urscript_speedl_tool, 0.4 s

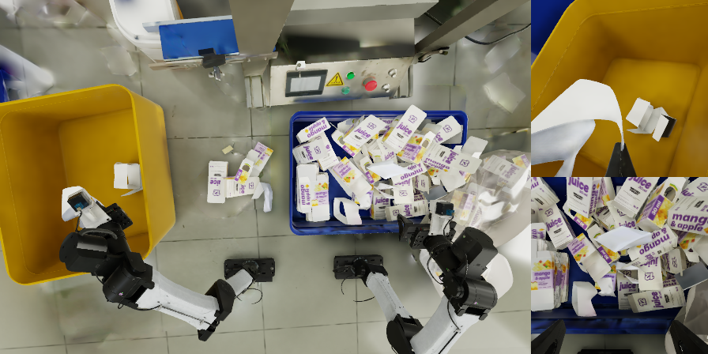R 485 749 -203, -1 89 45, 100 0 1, 95. L -381 708 -147, -55 67 49, 82 33 47, 1. Camera 1063, 6 99 -11, 100 -6 0

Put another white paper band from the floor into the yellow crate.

speedl(in_tool([0.000, 0.000, 0.000, 0.00, 0.00, 0.00]), a=5) # right
rq_move(0) # right
speedl(in_tool([-0.006, -0.021, 0.012, 0.03, -0.01, -0.03]), a=5) # left
rq_move(254) # left
